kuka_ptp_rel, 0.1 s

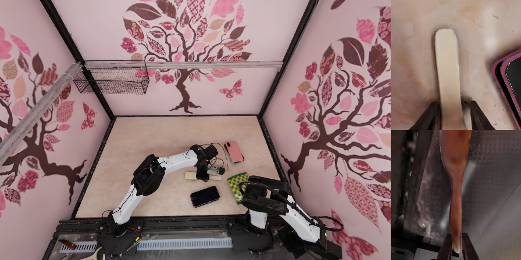R joints -119 70 32 -53 0 -51, -75 -443 25, 0 1 -100, -92 -38 -1, 11. L joints -55 134 107 -53 12 44, 246 -117 16, -7 -24 -97, -98 20 2, 39. Camera -127 -41 893, 64 -2 -77, -3 -100 0

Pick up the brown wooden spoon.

R: PTP_REL {A1 0.09, A2 -0.22, A3 0.63, A4 -0.88, A5 0.02, A6 0.07}
R: GRIP(0.0)
L: PTP_REL {A1 0.01, A2 -0.21, A3 0.43, A4 -0.36, A5 -0.02, A6 -0.01}
L: GRIP(18.4)
